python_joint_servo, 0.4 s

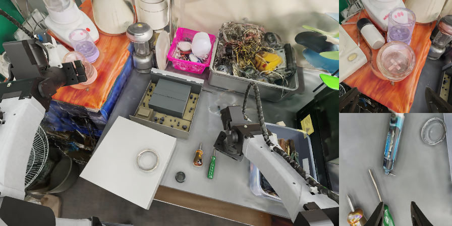R joints 11 94 61 -47 9 36, 317 -194 59, 20 -12 -97, -44 -90 2, 39. L joints 18 93 87 -28 1 -1, 464 376 277, 80 23 -56, 30 -95 3, 93. Camera 84 9 699, 50 4 -86, 9 -100 1
right.servo_j([0.195, 1.636, 1.068, -0.827, 0.155, 0.631])
right.gripper.move(0.039)
left.servo_j([0.318, 1.627, 1.527, -0.493, 0.026, -0.016])
left.gripper.move(0.093)

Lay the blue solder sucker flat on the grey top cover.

right.servo_j([0.116, 1.796, 1.251, -0.811, 0.179, 0.636])
right.gripper.move(0.040)
